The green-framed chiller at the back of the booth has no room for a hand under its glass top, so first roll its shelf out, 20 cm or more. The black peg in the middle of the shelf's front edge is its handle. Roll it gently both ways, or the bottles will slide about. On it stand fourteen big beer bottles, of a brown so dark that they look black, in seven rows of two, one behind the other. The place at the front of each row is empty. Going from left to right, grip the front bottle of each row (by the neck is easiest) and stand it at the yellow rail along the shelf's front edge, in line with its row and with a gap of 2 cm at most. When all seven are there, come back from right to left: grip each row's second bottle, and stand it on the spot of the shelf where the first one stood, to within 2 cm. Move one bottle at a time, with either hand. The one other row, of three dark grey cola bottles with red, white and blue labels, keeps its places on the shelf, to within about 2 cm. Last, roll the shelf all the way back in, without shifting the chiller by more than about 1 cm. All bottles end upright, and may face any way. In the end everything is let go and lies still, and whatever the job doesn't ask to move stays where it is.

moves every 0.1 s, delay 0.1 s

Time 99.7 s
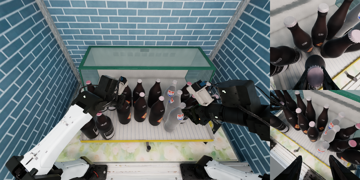C550 R557603314462571559583499555059 L484624342537572559585499448026

L503457504515500491475
L503458504515500491490
L503459504514500492490
L503459504514500492490
L503459504514500492490
L503459504514500492490
L503459504514500492490
L503460504514500492490
L503460504514500492490
L503461505514500492490
L505462508514500492490
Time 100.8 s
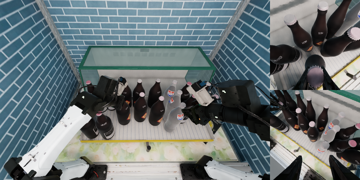C550 R557603314462571559583499555059 L483624339536573558585499447026

L508459510515500491490
L510455511515501491490
L511457506514502491490
L511463500512503492490
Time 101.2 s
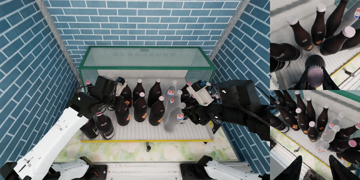C550 R557603314462571559583499555059 L483620338538571560585500447026

L511472491510505493490
L511479485508506495490
L511484484507507495490
L511488487506506495490
